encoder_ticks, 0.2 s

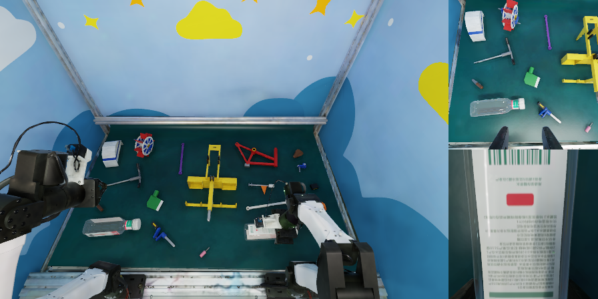R joints 1 72 37 -54 -15 -92, 175 -263 31, -1 26 -97, 100 3 -1, 78. L joints -12 59 98 -90 -5 -10, 189 279 353, 62 -3 -78, -1 -100 3, 31. Camera -99 -61 871, 63 -1 -78, -1 -100 0
2062,2872,2464,1434,1872,1000,78,1916,2721,3168,1019,1996,1933,31

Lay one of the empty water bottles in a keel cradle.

2062,2872,2467,1434,1871,1001,79,1916,2721,3168,1019,1996,1933,30
